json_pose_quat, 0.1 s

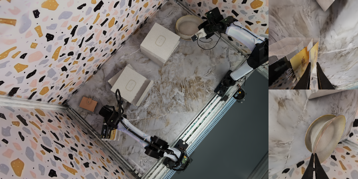R 367 -440 109, 34 -9 -94, 90 -26 35, 4. L 435 358 62, -1 3 -100, -85 -52 -1, 14. Camera 367 282 1164, 10 -13 -99, -79 -62 0
{"right": {"position": [0.367, -0.440, 0.109], "rotation": [0.142, 0.786, 0.592, 0.110], "gripper": 0.004}, "left": {"position": [0.435, 0.358, 0.062], "rotation": [0.010, -0.872, 0.490, 0.009], "gripper": 0.014}}

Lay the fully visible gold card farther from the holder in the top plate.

{"right": {"position": [0.341, -0.430, 0.112], "rotation": [0.109, 0.789, 0.600, 0.077], "gripper": 0.000}, "left": {"position": [0.436, 0.355, 0.060], "rotation": [0.007, -0.868, 0.496, 0.007]}}
